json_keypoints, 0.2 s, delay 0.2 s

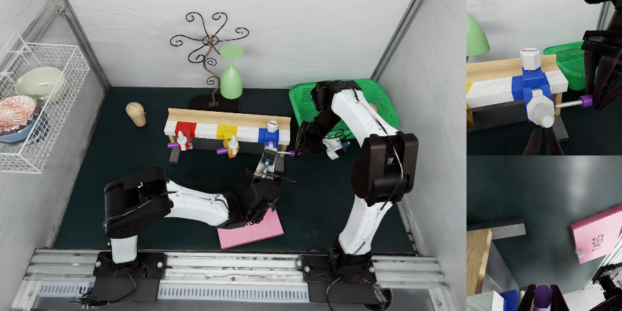R 317 -195 153, -16 36 -92, -98 9 20, 15. L 269 -99 177, 94 -29 -19, -29 -96 -1, 7. Camera -153 -1 861, 54 1 -84, 2 -100 0
{"right": {"points": [336.0, -239.0, 263.5, 334.2, -197.0, 149.7, 300.0, -193.8, 156.8]}, "left": {"points": [156.1, -64.2, 198.8, 264.9, -111.5, 176.4, 272.9, -85.5, 176.7]}}

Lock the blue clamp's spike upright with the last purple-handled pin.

{"right": {"points": [338.3, -234.4, 263.3, 328.4, -191.9, 151.0, 308.8, -190.4, 155.1]}, "left": {"points": [156.5, -64.8, 206.3, 265.4, -112.6, 185.3, 273.4, -86.3, 185.0]}}
